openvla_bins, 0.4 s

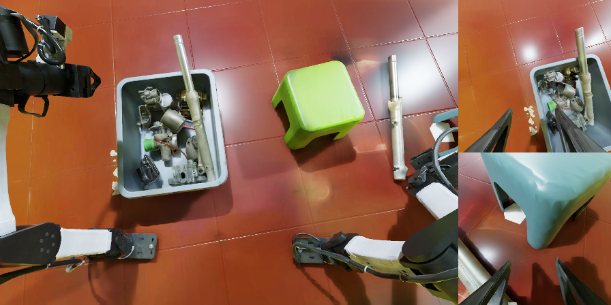R 626 34 720, 70 -21 68, 52 81 -29, 65. L -341 -170 555, 7 -29 95, 99 10 -4, 63. Camera 784, -2 -26 -97

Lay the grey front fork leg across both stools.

97 77 137 52 80 70 177 128 128 128 128 128 128 177
